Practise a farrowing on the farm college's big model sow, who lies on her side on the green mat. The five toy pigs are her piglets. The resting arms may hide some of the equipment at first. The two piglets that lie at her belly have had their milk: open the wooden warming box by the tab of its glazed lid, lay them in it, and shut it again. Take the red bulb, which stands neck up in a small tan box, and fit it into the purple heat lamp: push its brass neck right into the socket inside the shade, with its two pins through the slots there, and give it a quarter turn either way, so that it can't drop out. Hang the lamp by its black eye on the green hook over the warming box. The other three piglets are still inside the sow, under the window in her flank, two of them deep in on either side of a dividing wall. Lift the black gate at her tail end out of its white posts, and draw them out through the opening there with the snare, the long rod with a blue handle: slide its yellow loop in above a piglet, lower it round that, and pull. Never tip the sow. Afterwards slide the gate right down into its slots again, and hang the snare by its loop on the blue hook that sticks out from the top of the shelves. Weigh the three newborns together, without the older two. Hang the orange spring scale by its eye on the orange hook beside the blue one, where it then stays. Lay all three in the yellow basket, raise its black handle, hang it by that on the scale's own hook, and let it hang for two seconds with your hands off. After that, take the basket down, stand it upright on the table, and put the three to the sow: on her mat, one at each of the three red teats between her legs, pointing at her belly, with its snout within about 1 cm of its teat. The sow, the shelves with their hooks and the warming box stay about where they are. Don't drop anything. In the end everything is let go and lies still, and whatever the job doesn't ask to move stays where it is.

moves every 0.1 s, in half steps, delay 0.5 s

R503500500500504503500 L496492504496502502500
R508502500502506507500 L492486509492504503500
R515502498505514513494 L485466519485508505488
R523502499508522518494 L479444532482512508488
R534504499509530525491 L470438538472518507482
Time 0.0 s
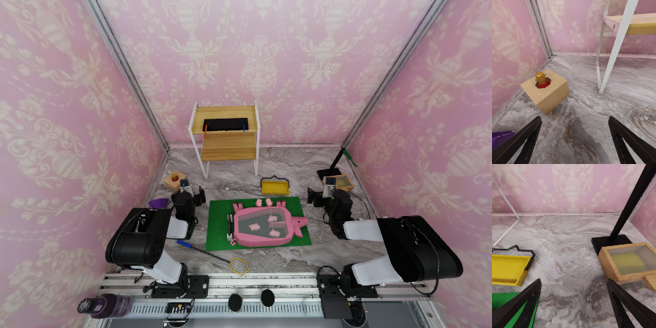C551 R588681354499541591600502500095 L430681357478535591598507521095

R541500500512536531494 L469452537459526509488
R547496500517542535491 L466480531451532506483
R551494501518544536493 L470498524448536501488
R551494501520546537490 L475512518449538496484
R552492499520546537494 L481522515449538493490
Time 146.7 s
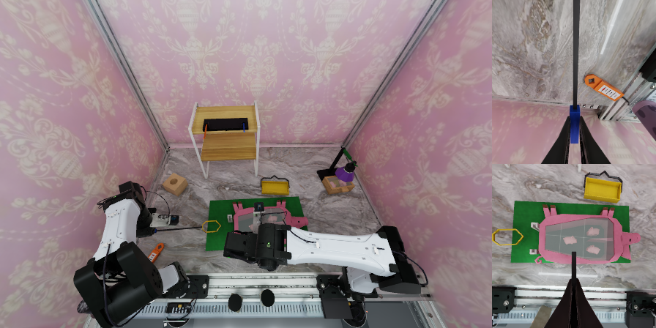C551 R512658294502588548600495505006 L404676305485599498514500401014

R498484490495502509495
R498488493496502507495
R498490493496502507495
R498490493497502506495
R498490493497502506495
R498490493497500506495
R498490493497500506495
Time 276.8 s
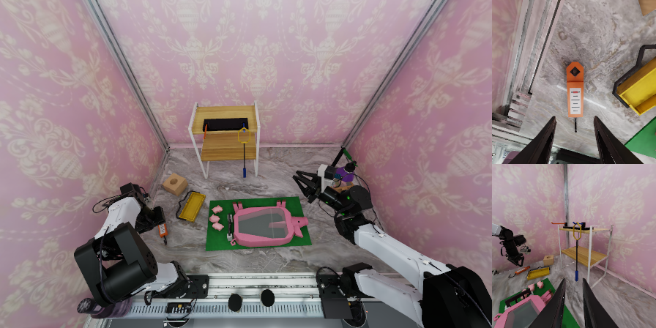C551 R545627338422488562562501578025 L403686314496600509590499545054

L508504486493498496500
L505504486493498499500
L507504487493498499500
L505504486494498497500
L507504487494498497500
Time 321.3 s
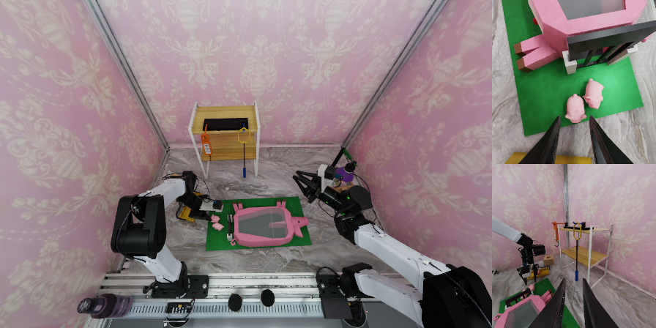C551 R545627338422488562562501578025 L461690325549587489481498402041

L506526503497496500495
L503522500497498500495
L500518500497498500495
L500516500497498500495
L500516497496500499495
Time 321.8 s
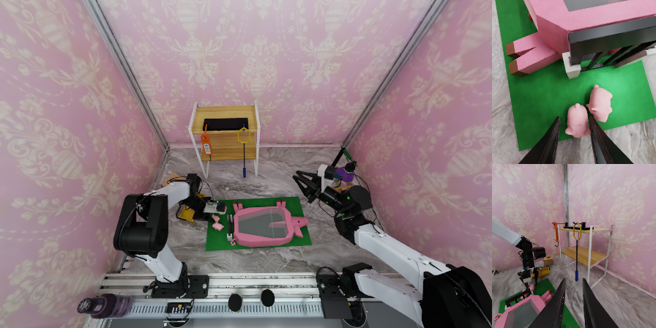C551 R545627338422488562562501578025 L464695326548587490482499402041

L500516497496500499495
L500514497497500500495
L500516497497500500495
L500516497496500502495
L499514499496500502495
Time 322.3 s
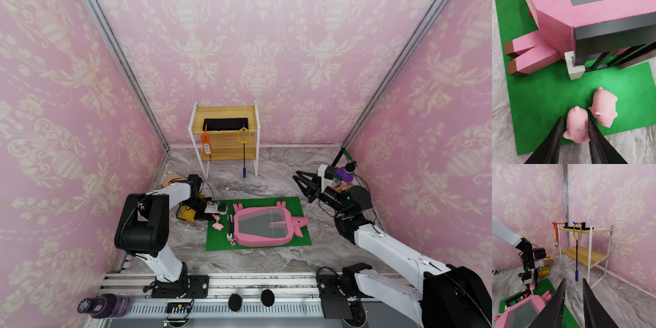C551 R545627338422488562562501578025 L464696326549587491483500401034

L499514499496500502495
L499514499496500502495
L499514499496500502495
L499514499496500502495
L499512499497500500495
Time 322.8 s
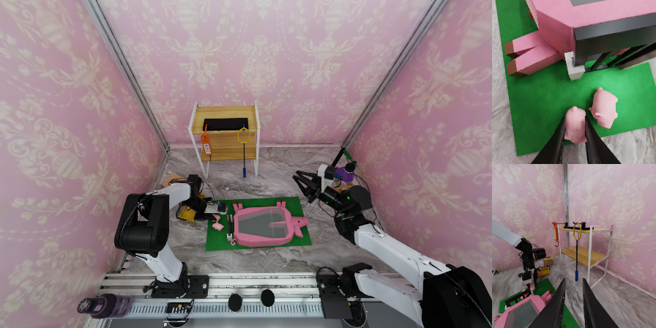C551 R545627338422488562562501578025 L465696326549587492483500401025

L496498499497500500509
L492484500
L483458503497498500500
L476434505497496500500
L469434515500482500500
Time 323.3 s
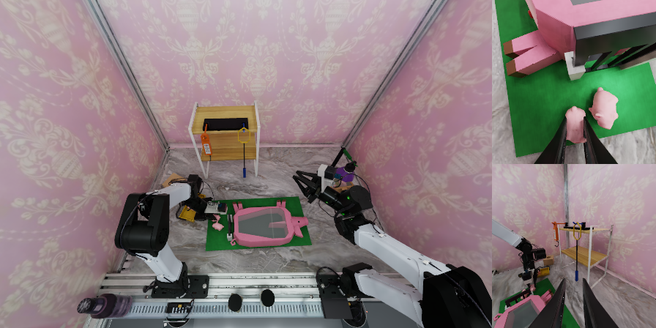C551 R545627338422488562562501578025 L465696326549587491483500401022

L467442518500470500500
L467458521500460500500
L467468527501452499500
L467474535503446500500
L466476540506444500500
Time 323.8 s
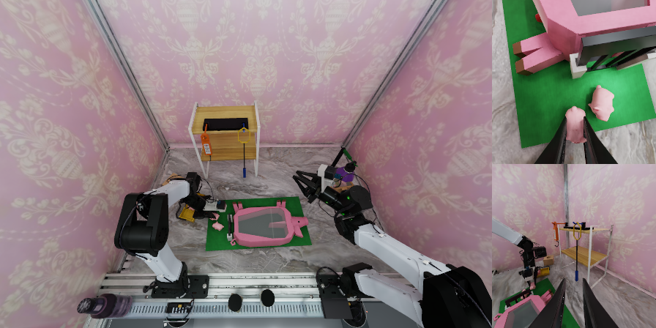C551 R545627338422488562562501578025 L463692327549587491485498401022

L468478541506442500500
L466482542506442500500
L464482545506440500500
L461482545507440501500
L457480547509440503500
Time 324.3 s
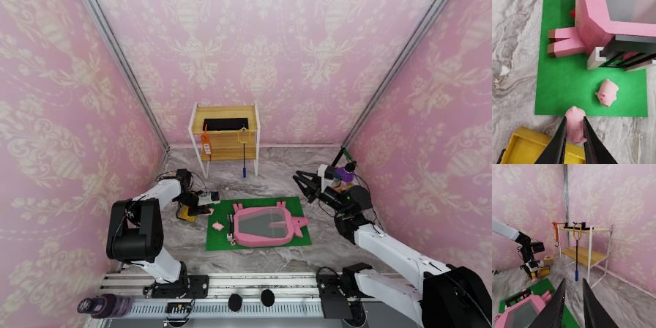C551 R545627338422488562562501578025 L457688331550587502511496401022

L454480547507440504500
L454480550509438505500
L451482550509438505500
L451482547507438507500
L448478550509438508500
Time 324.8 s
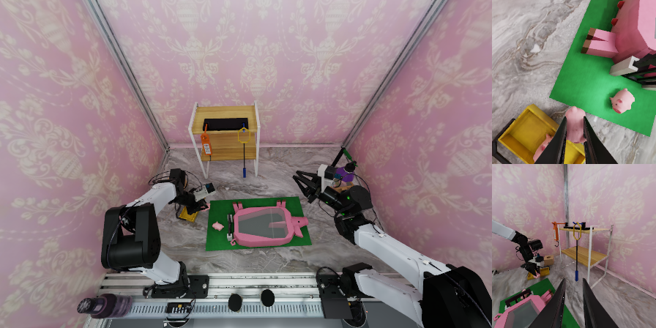C551 R545627338422488562562501578025 L453687337548586516543493410022

L449476549510440507500
L451476547512444508500
L452476543512448508500
L453476541512450508500
L456476538512454508500
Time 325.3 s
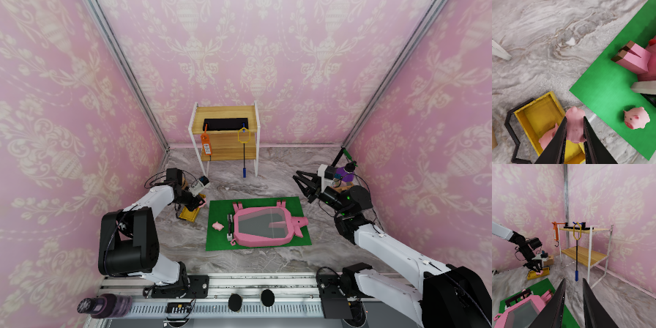C551 R545627338422488562562501578025 L447686343539587530571492430022

L459476538512458508500
L463482534512466508500
L467490532513472509500
L473496527513480509500
L477504522512486508500
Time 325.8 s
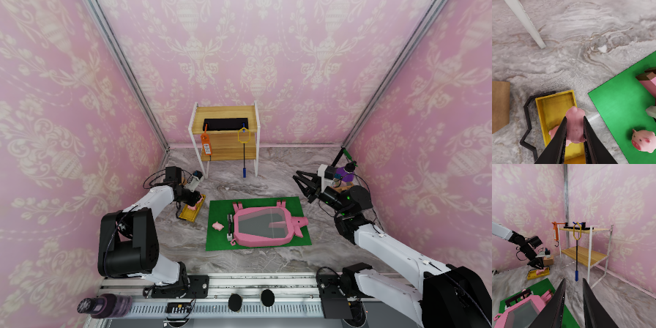C551 R545627338422488562562501578025 L442686348528588538589492454022

L481508518509490508500
L482508519509492508500
L484510518509494508500
L484510518509496508500
L485506516509496508500
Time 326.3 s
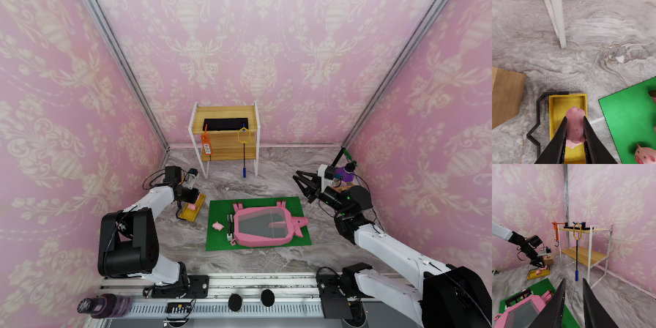C551 R545627338422488562562501578025 L438686351520588543595493469022

L484500518509496508500
L485496516510496510500
L485494516509496508500
L485494513509496508500
L485494513509496508500
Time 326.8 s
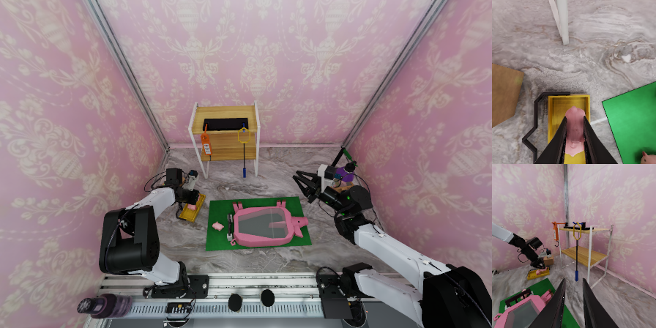C551 R545627338422488562562501578025 L438690351519588544596493471022

L484494515509496508500
L485494513507496510500
L484492515509496508500
L484492515509496508500
L485492513509496508500
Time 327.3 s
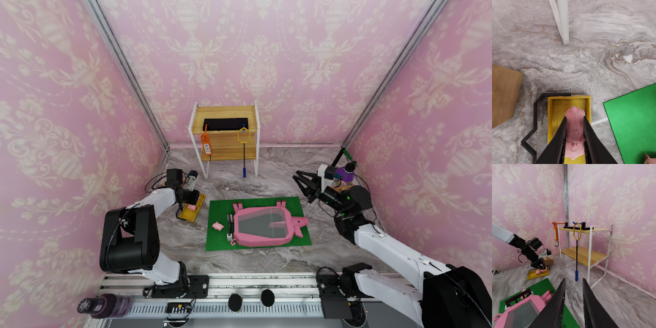C551 R545627338422488562562501578025 L438690351519588544596494471022

L485492513507496507500
L485492513506496508500
L485492513507496507500
L485492513507496507500
L485492513506496508500
L485492513506496508500
L485492513507496507500
L485492513507496507500
L485492513507496507500
L485492513506496508500
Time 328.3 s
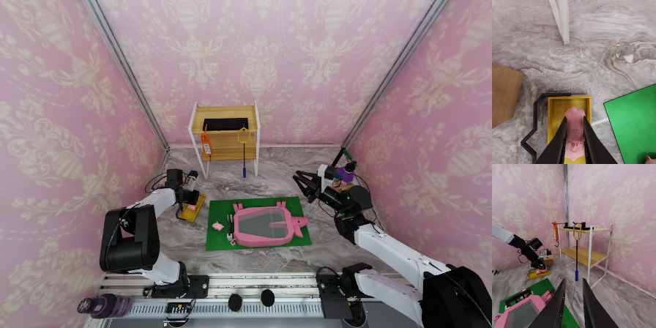C551 R545627338422488562562501578025 L438690351519588544596494471022

L485492513506496508500
L488492513507498507500
L488492513507498507500
L488492513507498507500
L488492513507498507500
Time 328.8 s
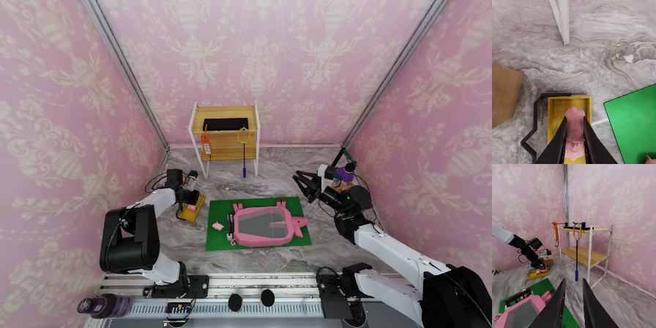C551 R545627338422488562562501578025 L438690351519588544596494471022

L489492512507498507500
L488502513506498505500
L489512515506498505500
L489520515506498505500
L489524512506498505500
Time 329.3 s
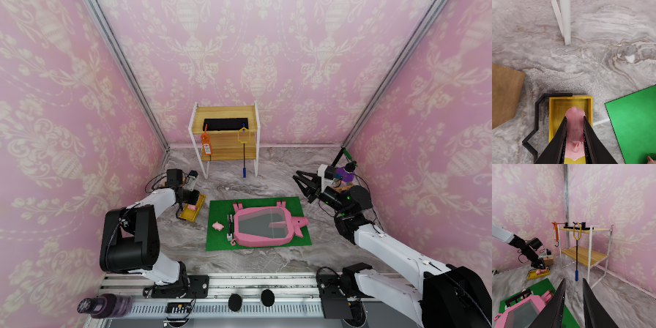C551 R545627338422488562562501578025 L437690351518588545596495472022

L489522512506498505500
L489518515507498507500
L489514515509498505500
L489512515509498505500
L489506515507498507516
L490506510506498505516
